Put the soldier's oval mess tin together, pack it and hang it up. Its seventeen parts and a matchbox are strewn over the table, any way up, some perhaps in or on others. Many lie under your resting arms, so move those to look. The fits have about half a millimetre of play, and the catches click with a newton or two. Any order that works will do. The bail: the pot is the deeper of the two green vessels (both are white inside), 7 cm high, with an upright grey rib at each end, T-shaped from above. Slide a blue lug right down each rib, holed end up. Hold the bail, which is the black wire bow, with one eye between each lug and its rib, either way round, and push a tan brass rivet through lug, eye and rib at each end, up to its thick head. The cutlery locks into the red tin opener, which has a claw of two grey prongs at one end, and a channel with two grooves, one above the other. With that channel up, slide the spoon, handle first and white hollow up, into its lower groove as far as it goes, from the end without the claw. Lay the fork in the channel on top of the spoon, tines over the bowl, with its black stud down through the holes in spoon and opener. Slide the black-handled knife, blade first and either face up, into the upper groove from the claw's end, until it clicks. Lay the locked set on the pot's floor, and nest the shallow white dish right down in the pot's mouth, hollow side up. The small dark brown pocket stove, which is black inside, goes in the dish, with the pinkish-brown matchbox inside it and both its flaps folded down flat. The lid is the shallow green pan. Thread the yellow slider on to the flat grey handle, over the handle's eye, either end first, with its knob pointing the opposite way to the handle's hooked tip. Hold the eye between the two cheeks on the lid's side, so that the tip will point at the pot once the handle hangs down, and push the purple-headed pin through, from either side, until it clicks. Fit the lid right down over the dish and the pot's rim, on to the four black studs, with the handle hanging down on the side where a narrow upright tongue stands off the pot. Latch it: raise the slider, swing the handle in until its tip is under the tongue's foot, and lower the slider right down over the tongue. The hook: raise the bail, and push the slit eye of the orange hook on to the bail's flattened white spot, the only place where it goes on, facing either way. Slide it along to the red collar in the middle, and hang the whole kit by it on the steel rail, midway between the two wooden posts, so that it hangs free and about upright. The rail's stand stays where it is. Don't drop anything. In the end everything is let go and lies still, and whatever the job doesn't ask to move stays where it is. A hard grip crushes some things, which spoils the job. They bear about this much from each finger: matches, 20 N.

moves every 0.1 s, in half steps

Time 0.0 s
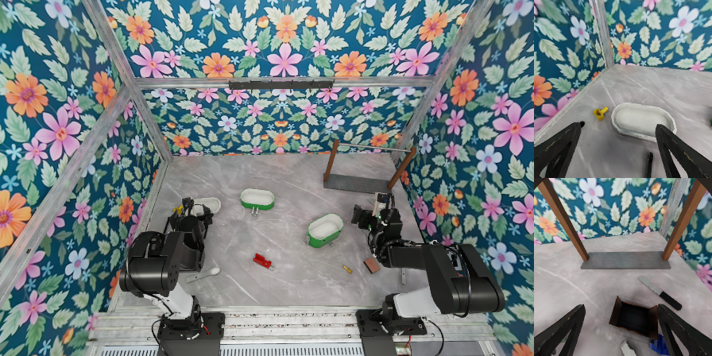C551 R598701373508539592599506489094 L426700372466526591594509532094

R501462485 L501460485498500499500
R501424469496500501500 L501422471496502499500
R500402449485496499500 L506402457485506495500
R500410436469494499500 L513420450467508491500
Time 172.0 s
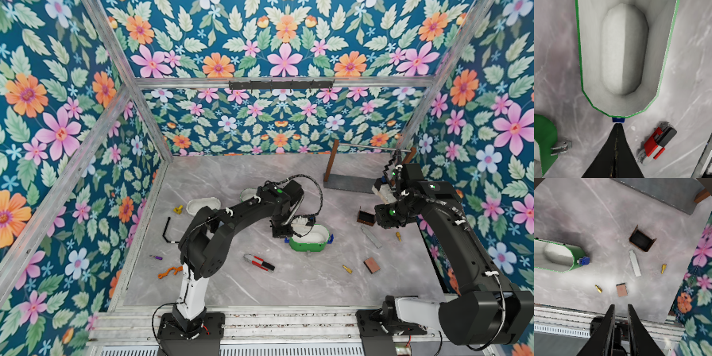C551 R592676343495597525598500519017 L517707348520598501503500400000

L500462502
L500472500
L498482499
L498482500
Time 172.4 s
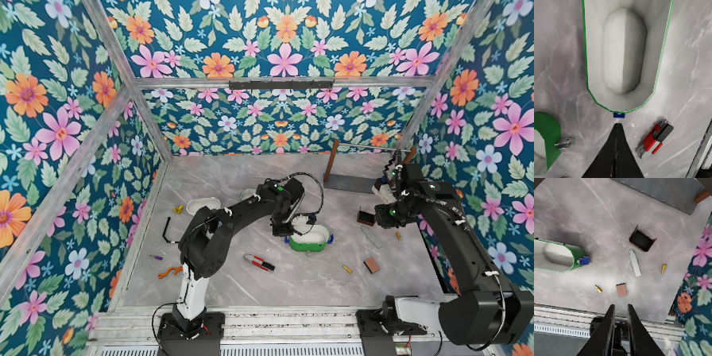C551 R592676343495597525598500519017 L517704348520598500503500400000

L500482502
L500482502
L503482503
L503486503
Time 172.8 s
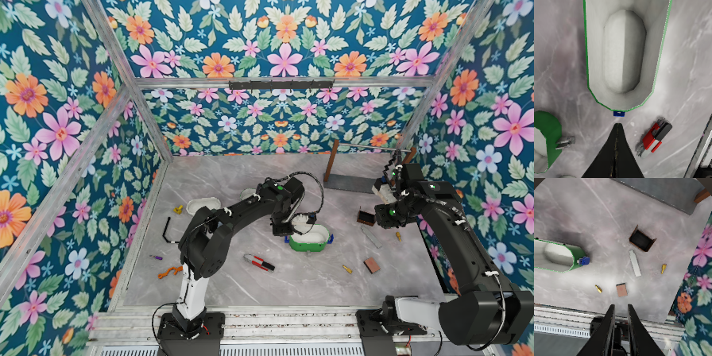C551 R592676343495597525598500519017 L518703348520598500503500400000

L500488502
L500492500
L500494500
L500494500
L500496500
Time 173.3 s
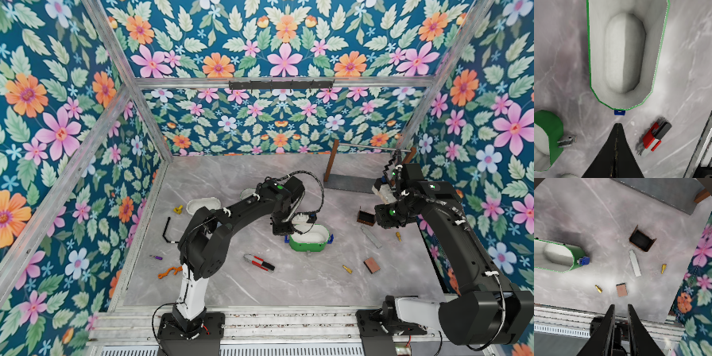C551 R592676343495597525598500519017 L518702348520598501503500400000

hold
hold
hold
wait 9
R472510496500492500500 L479496499500490500500
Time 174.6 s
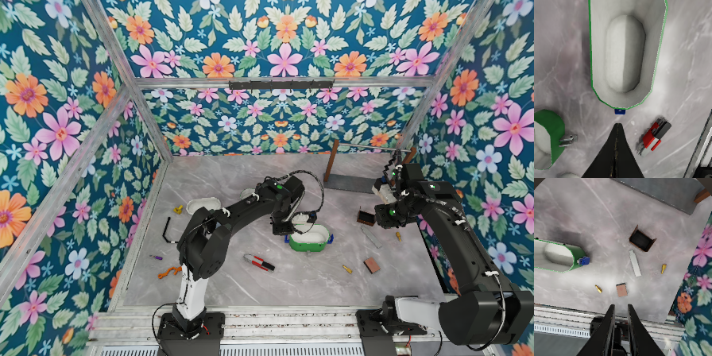C551 R592676343495597525598500519017 L517702348520598501503500400000

R442518491502484500500 L460490497500480500500
R421528486502478500500 L444480499501470498500
R438516490504484501500 L459478508503474497500
R443512495506488501506 L458478512503472497500
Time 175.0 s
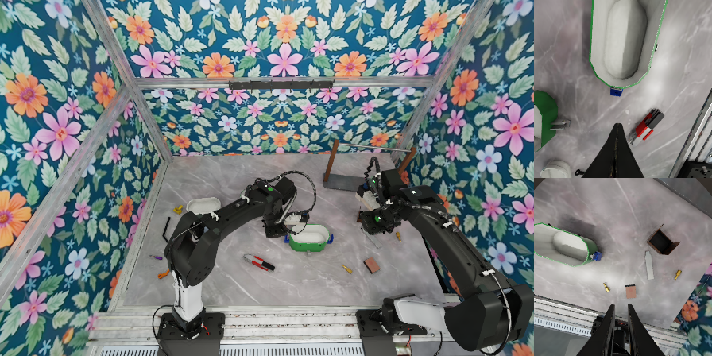C551 R581680340492597522595501531019 L511699346520598503514500401000

R437512496506488501506 L457484510503470497500
R420520492506482501500 L445486503501466498500
R441516493504488501500 L459486508501472498500
R442518497504490501500 L462482511503472497500
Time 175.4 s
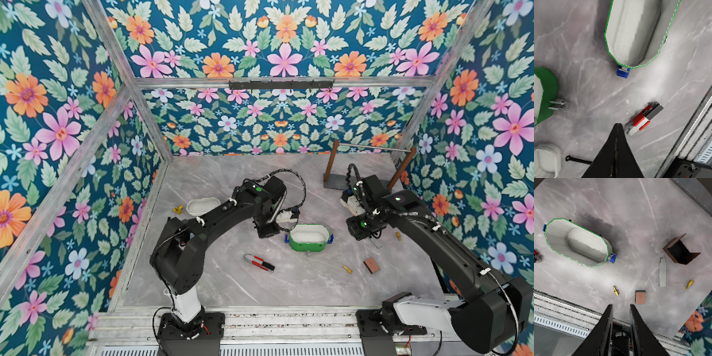C551 R570683338490597522591500541023 L503696345520598506527500404000

R436520497504488501500 L457486508501470498500
R420528492502482500500 L443486503502466500500
R439522496502486500500 L456486506502474500500
R440522498504488501506 L458484506502474500500
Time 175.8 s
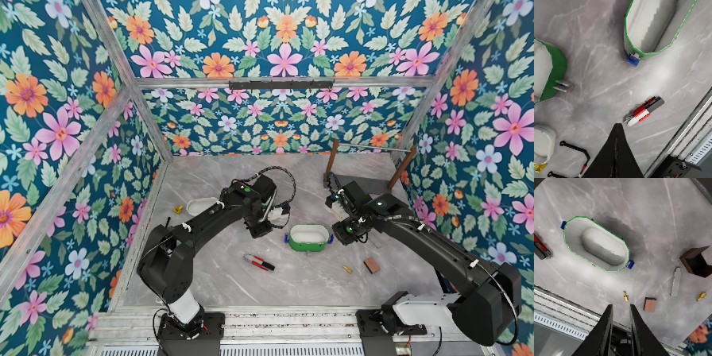C551 R560687337488597521587500550024 L497694345520597510540501408000

R436522497504486501506 L453488503500472500500
R418528490504482501500 L440488500500466500500
R437522494502488501500 L451488501500472500500
R437522496502488501500 L453486501500472500500
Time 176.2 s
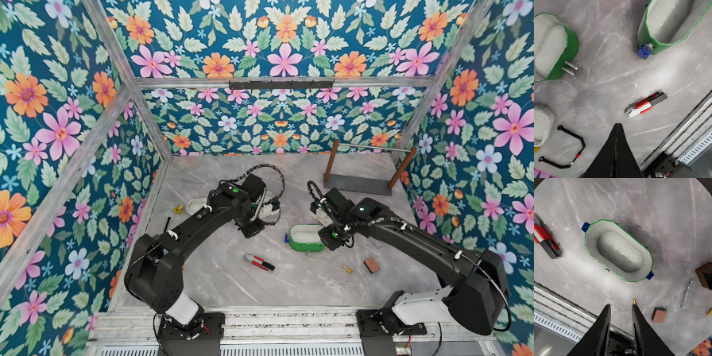C551 R549691335486597520581500558028 L489691345519597514552501415000

R433522495504486501500 L451488499500470500500
R416526491504480501500 L440488498498466500500
R433518495504486501500 L452490499498474500500
R431512502505486505506 L455488500498474500500
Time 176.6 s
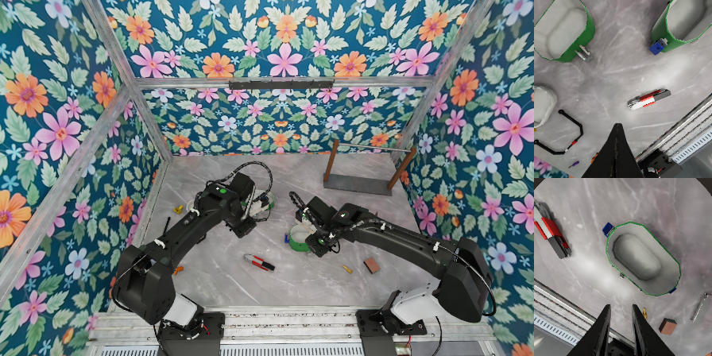C551 R540696332486598517576500565028 L482688344518597516563501422000

R423508504507484504506 L450490497499472502500
R405510499508480506500 L439488496499466502500
R424506499505484505500 L452490497499474502500
R426506501506484507500 L454490496498472500500
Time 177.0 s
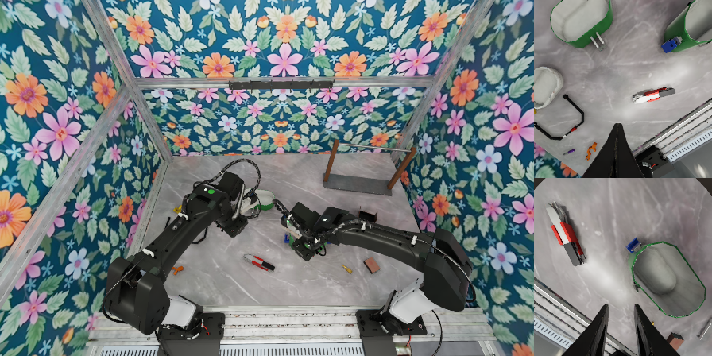C551 R530700330484597516569500572034 L475685344516597519573501432000

R419508498506482507500 L450492497498472500500
R404514494505478505500 L439488496498466500500
R422510493503482505500 L452490497498474500500
R425508495505482505506 L454490496498474500500
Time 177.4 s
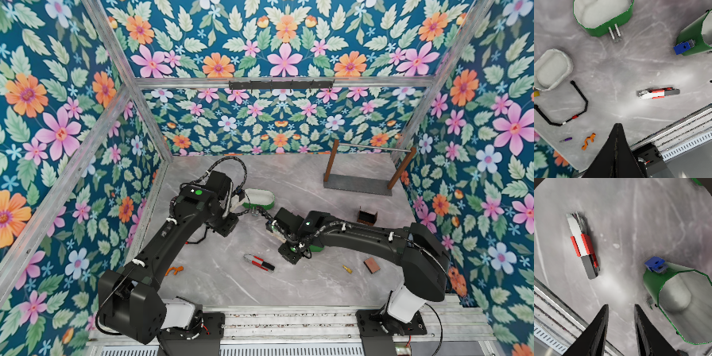C551 R518704329482597514562500578035 L467682343514597522583501444000

R421508494505480505506 L450492495498472500500
R403514490503474505500 L439488496498468500500
R424512491503478505500 L454490496499474502500
R426514491503478503500 L456490496499474502500
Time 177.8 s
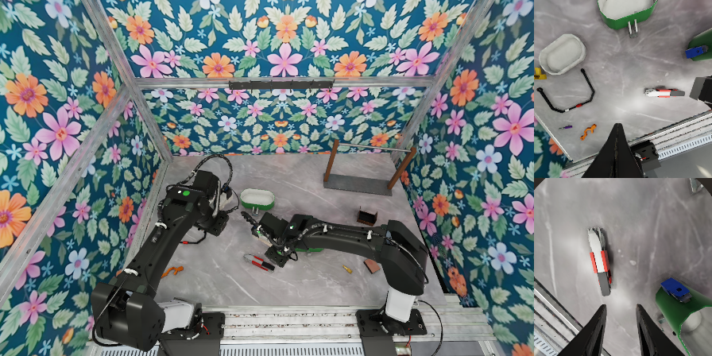C551 R507707328480597513555499584039 L460680342511597523590501456000

R425512489503478503500 L454490498498474500500
R417512487503476505500 L449486500500472500500
R428514484501478504500 L455484500500476500500
R452508489500484502500 L472486502500484500500
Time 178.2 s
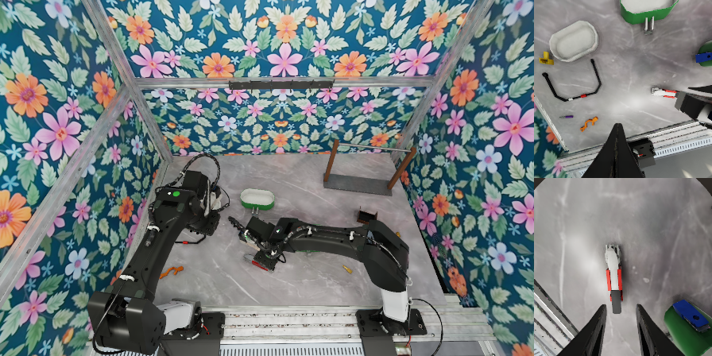C551 R498710327479597513547499588039 L453679340508597523595500468000

R468500493501488504500 L472486504500484500500
R480496492501492504500 L471482507502484501500
R484494491500492502500 L469478509504482501500
R484494491499494502500 L471478509504484501500
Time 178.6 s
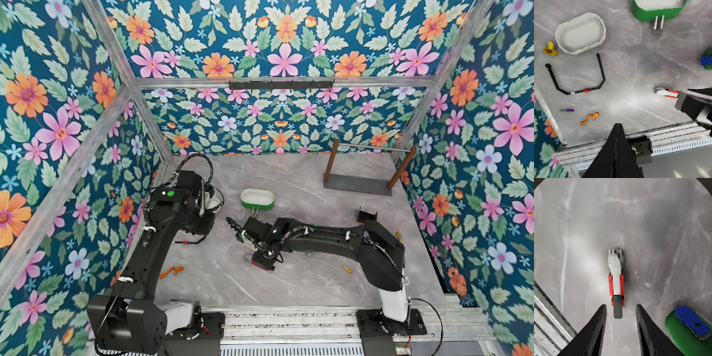C551 R496710327478597513545499589039 L449678340507597523597499475000

R484494491499494502500 L473480508504486501500
R486496491499494502500 L475482508504488501500
R490500492 L478482509504488501500
R496502493 L478482509504488501500
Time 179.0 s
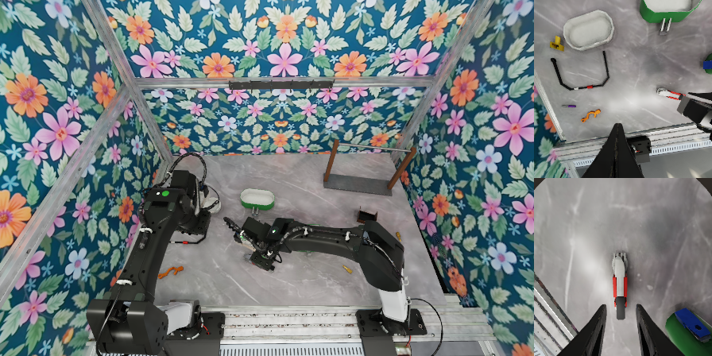C551 R494710326477597512544499590039 L447677339506597523598499480000

L480482511504490501500
L486484511504492501500
L490486511504496501500
L493488512504496501500
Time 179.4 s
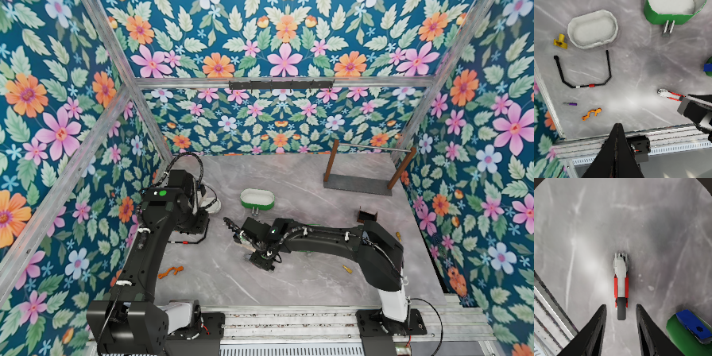C551 R494710326477597511543500590039 L445677339505597523598499483000

L493488512504496501500
L493488512504496501500
L494490510
L496496507
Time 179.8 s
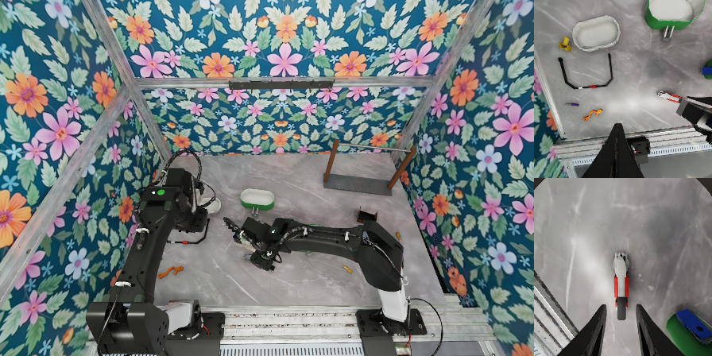C551 R494710326477597511543500590039 L445675340505597525599500484000

L497500505
L499502502
hold
hold
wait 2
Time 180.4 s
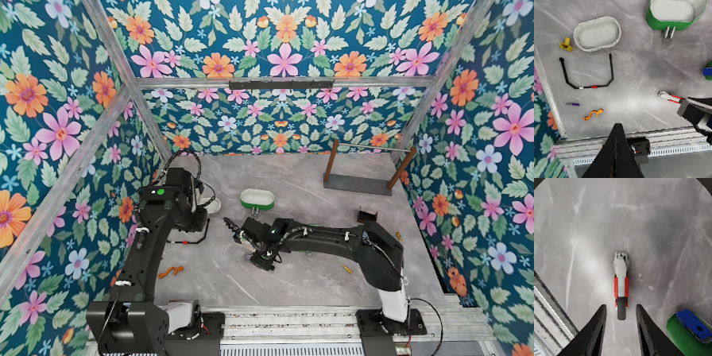C551 R494710326477597511543500590039 L444675340504597525599500485000

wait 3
R495520503
R491534504
R489540505
R489542505
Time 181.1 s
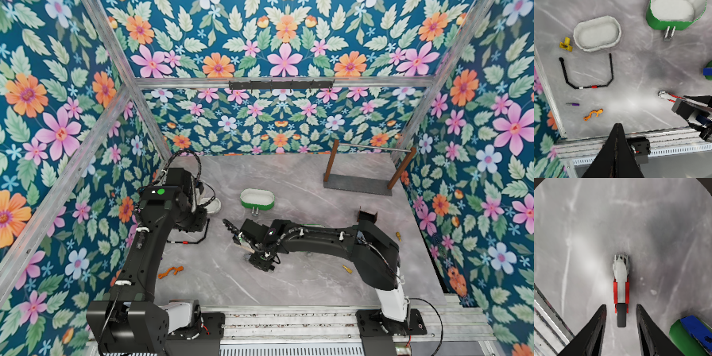C551 R493713326478597511543500590039 L444675340504597525599500485000

R491538504
R493534504
R495534503
R498528500
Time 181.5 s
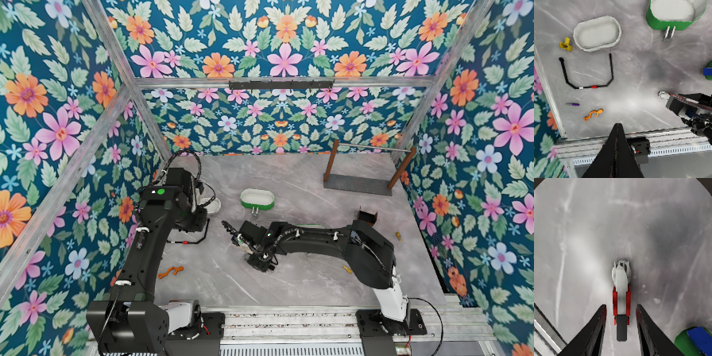C551 R492717327477597511543500590039 L444675340504597525599500485000

R500526502
R500526502
R501530504
R501532504
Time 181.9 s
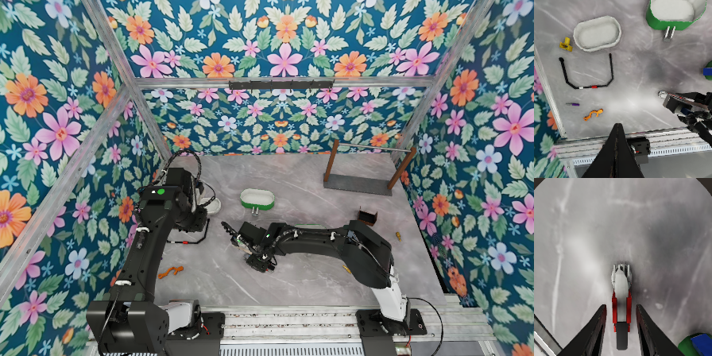C551 R491719327476597511543500590039 L444675340504597525599500485000

R505528503
R505520503
R506516501
R506514501
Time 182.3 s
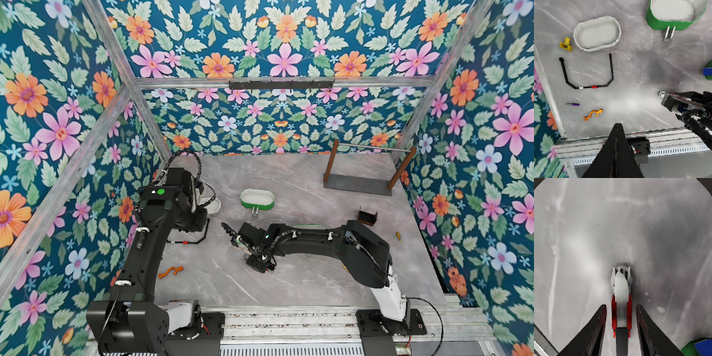C551 R491720328476596512543500590039 L444675340504597525599500485000

R507514503
R506514501
R506512501
R505508503
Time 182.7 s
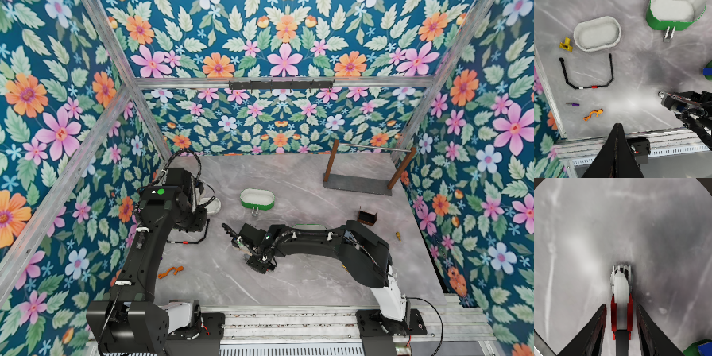C551 R491721327477597511543500590039 L444675340504597525599500485000

R503506503
hold
hold
hold
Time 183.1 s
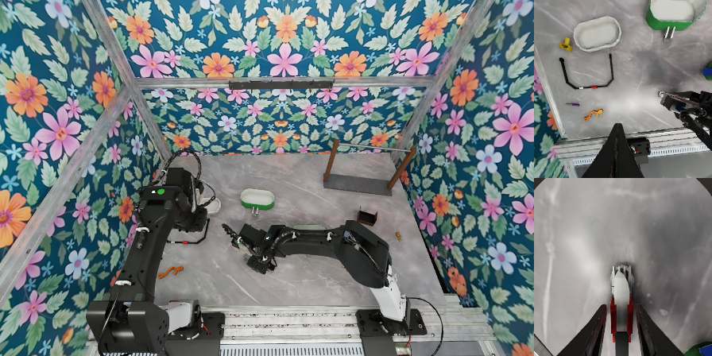C551 R491722327477597511542500591039 L444675340504597525599500485000

hold
R500500500500500500461
R500500500500500500461
R500500498500500500478
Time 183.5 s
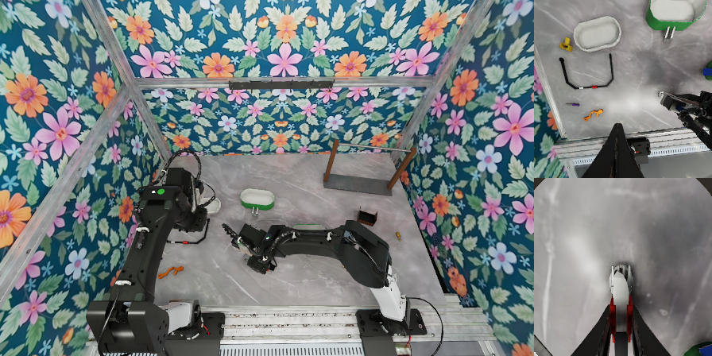C551 R491722327477597511542499591024 L444675340504597525599500485000

R500500500500500500477
R500500500500500500477
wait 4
R502472500
R502444500
R509406502
R512366506502496501490
R515334513504494507490
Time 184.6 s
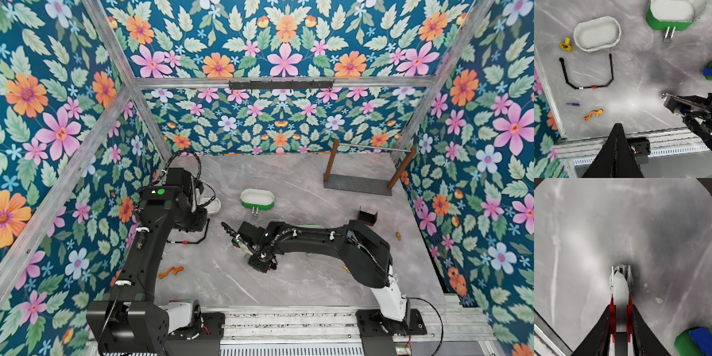C551 R493716327481598509541499591024 L444675340504597525599500485000

R513354513504494509490
R524354515504494509490
R556378520503486503490
R583384528502480501490
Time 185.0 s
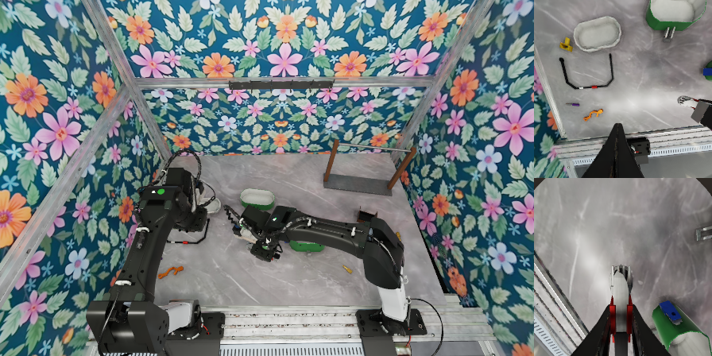C551 R495701329478597509539500592024 L444675340504597525599500485000

R595406535503476503490
R595428535503472505490
R588458525503470503490
R585476519500468502490
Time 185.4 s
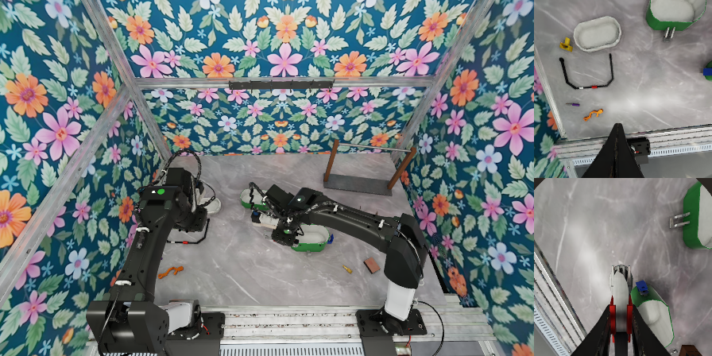C551 R512694338478597507530500595024 L444675340504597525599500485000

R579478521503468505490
R575472524504468507490
R574470526506468509490
R570472527507468511490
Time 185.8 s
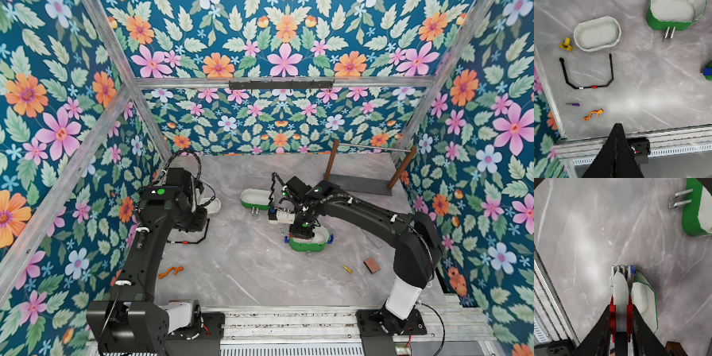C551 R526695343479598503519501598024 L444675340504597525599500485000

R567478521506468509490
R546476512506474509490
R528484506506478509490
R519490502504482509490
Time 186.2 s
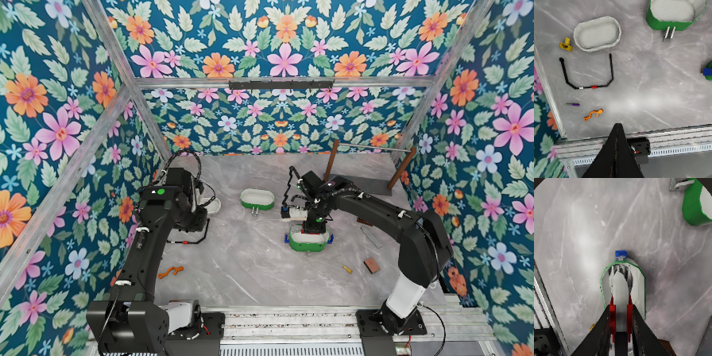C551 R535697346478598500509502600024 L444675340504597525599500485000

R515496501504484509490
R514492505506488509490
R510490508506492509490
R506488507506492509490
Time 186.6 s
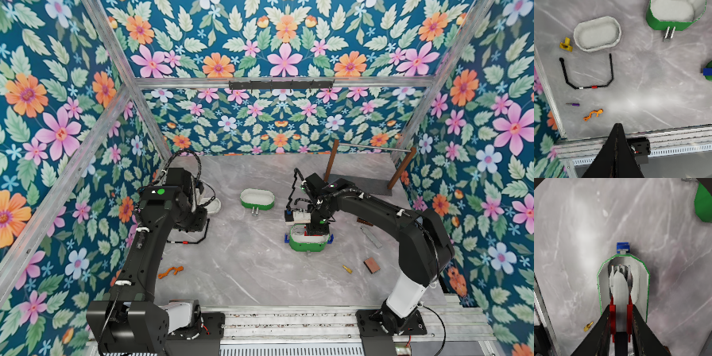C551 R538701347478598499505502600024 L444675340504597525599500485000

R501482504506494509490
R499484502506496509490
R496488501504498507490
R496490499504498507490
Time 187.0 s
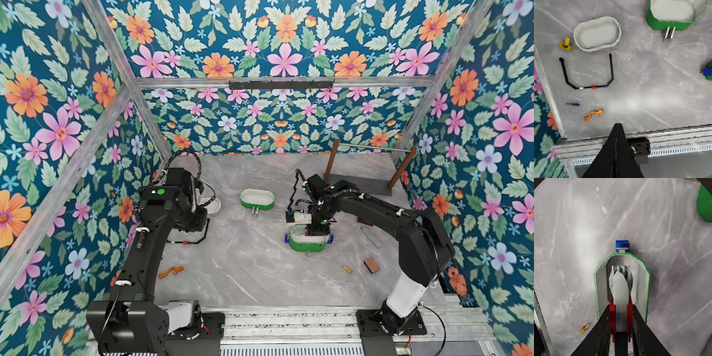C551 R538703347477597499502502600024 L444675340504597525599500485000

R496488501504498507490
R496486499504500507490
R496482501504500507490
R496480501503500505490
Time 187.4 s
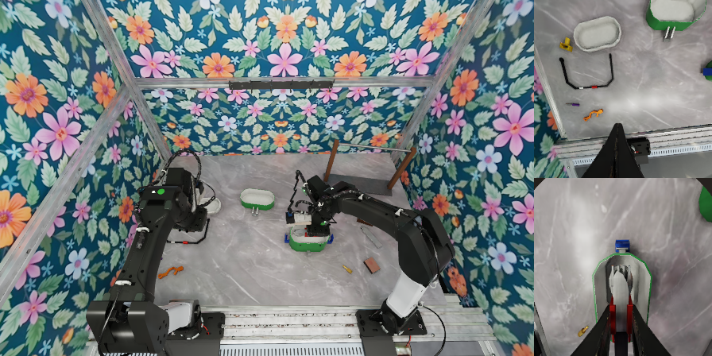C551 R538704347477597499502501600024 L444675340504597525599500485000

R496478501503500505490
R496478499503500505490
R496478499503500505490
R496478499503500505490
R496480499
R498484500
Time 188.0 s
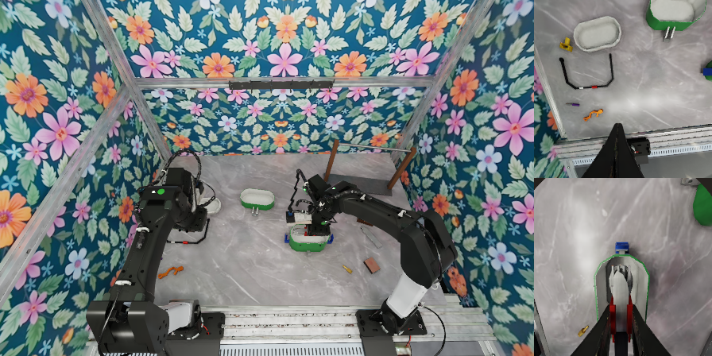C551 R538702347475597501502500600024 L444675340504597525599500485000

R500490500
hold
hold
hold
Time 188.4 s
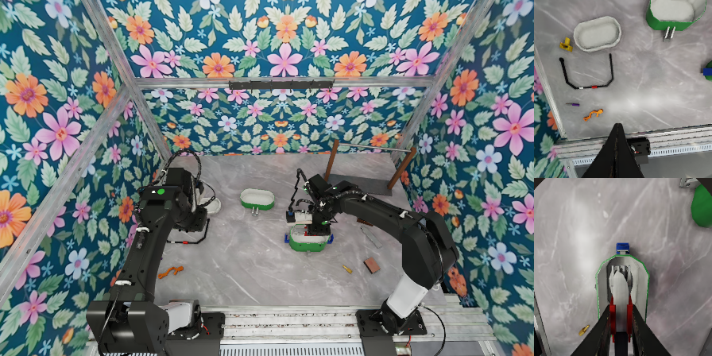C551 R538701347475597501502500600024 L444675340504597525599500485000

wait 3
R499498502
R496504501
R496510501
R496518501501500498490
R498526500
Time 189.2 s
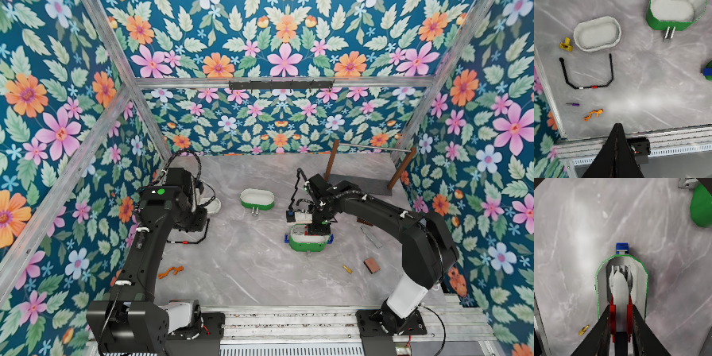C551 R538701347475597501502500600024 L444675340504597525599500485000

R498538499
R501552498
R503562495
R503564497
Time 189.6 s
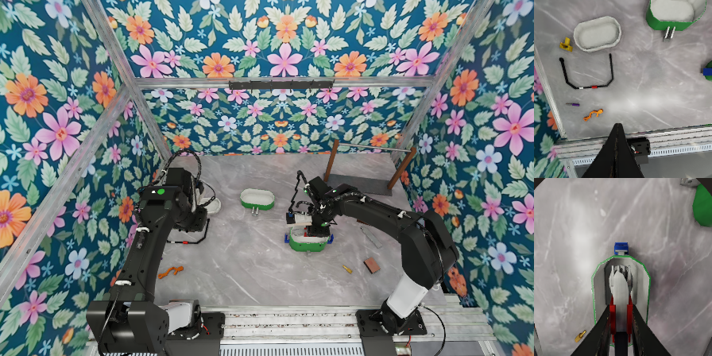C551 R538705347474596502502498600024 L444675340504597525599500485000

R502568500
R500570500
R502560500497500495490
R501554498
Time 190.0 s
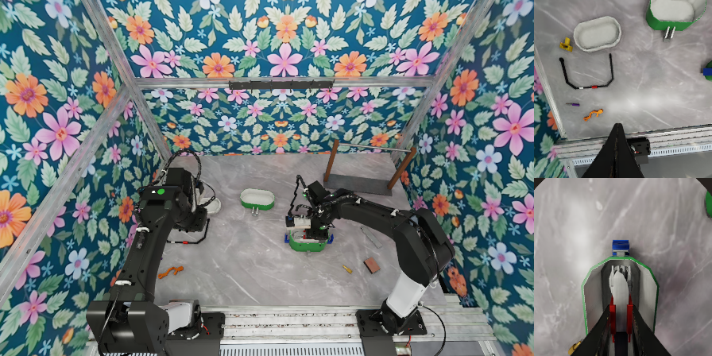C551 R537710348474596502502498600024 L444675340504597525599500485000

R503550497
R505552495497500495490
R506554492497502495490
R504552493497502495490
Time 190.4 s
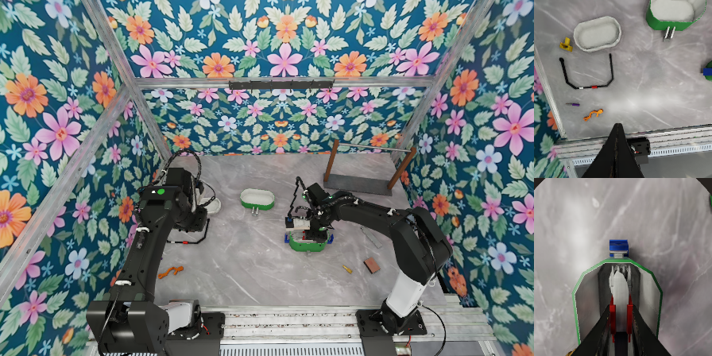C551 R537713348473596503502498600024 L444675340504597525599500485000

R504552493497500495490
R505550495496500493490
R506546492496500493490
R508540490494502493490
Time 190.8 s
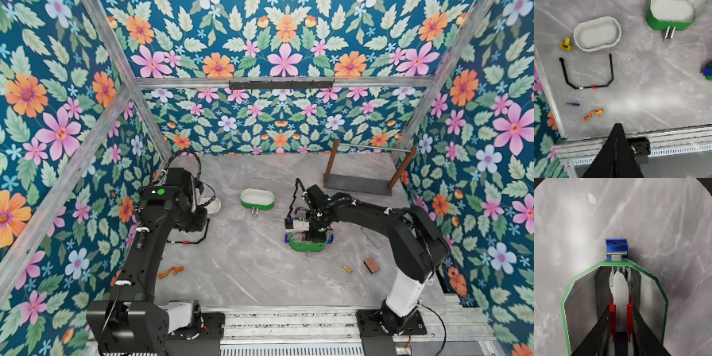C551 R537715349473596503502497600024 L444675340504597525599500485000

R508536490494502493490
R508534490494502493490
R508534490494500493490
R508534490494500493490
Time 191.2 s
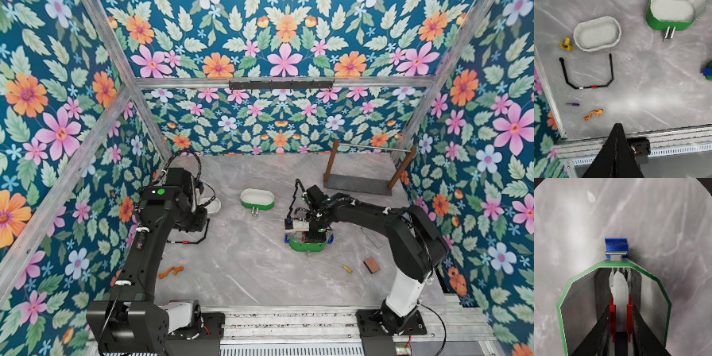C551 R537717348474596502502498600024 L444675340504597525599500485000

R508530490497500495490
R506518492
R501506498
hold
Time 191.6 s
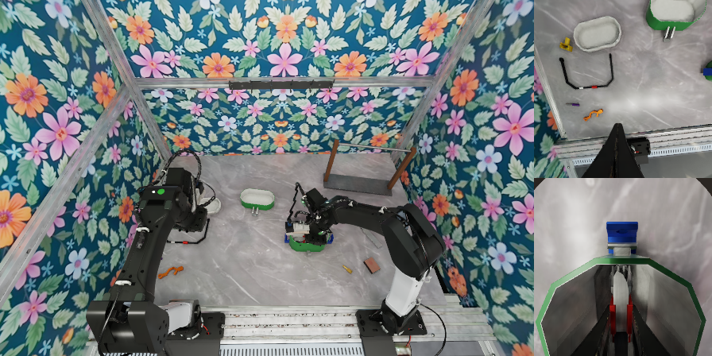C551 R538720347475597501502499600024 L444675340504597525599500485000

hold
hold
hold
R500498500500500500514
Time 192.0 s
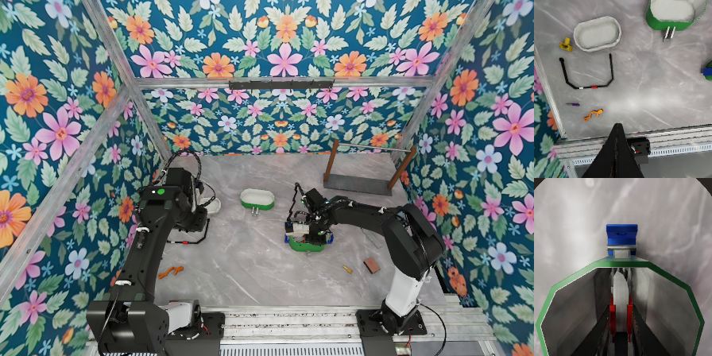C551 R538720347476597502502499600024 L444675340504597525599500485000

R500498500500500500507
R500498500500500500506
hold
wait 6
R500476498 L495514522502518500514
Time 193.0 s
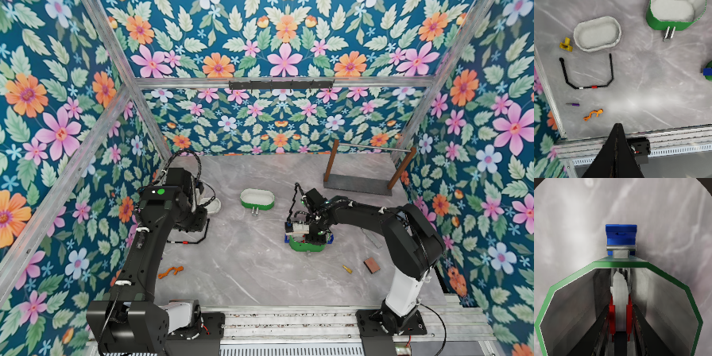C551 R538720348476597502502499600028 L444675340504597525599500484001

R501452498 L487530542502534500510
R500428500 L483544559502548500518
R498412500 L485548569502558500509
R500406498 L490542572506564499517
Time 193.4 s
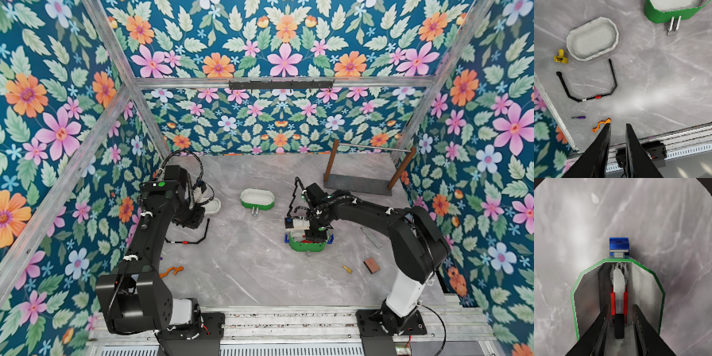C551 R538713348476597502502499600030 L441682347507597521595500470020

R504412493 L490538572508566498511
R523426468503496497500 L490528572512564497517
R541438445507494496500 L491520574514562497511
R544454441509492496500 L494508563514550497506
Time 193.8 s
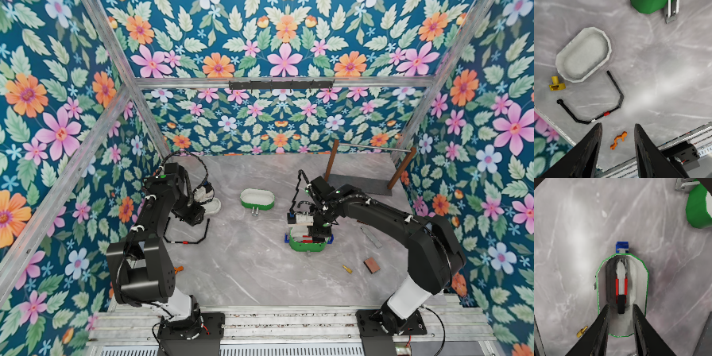C551 R539700345474596506502494600030 L438691356514598516582498442041

R550470433513490495500 L495508559513546495511
R554484432515486494500 L494510555511544495511
R557488429517484494500 L494514555509544496506
R554482434521484495500 L492518555507546496511
